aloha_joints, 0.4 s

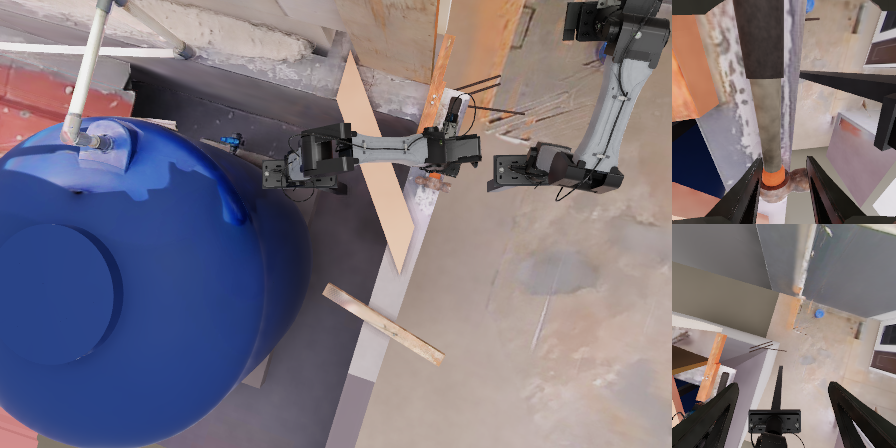R joints -12 77 99 -84 -6 -10, 274 -350 313, 47 1 -88, 0 -100 -1, 92. L joints -86 112 75 -45 3 -71, 18 -75 32, -4 -15 -99, -25 -96 15, 47. Camera -122 -3 1400, -1 15 -99, 0 -99 -15
[-1.503, 1.948, 1.309, -0.786, 0.050, -1.246, 0.51, -0.208, 1.343, 1.721, -1.473, -0.103, -0.176, 1.00]

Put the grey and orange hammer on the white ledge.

[-1.503, 1.953, 1.265, -0.766, 0.049, -1.245, 0.50, -0.208, 1.343, 1.721, -1.473, -0.103, -0.176, 1.00]
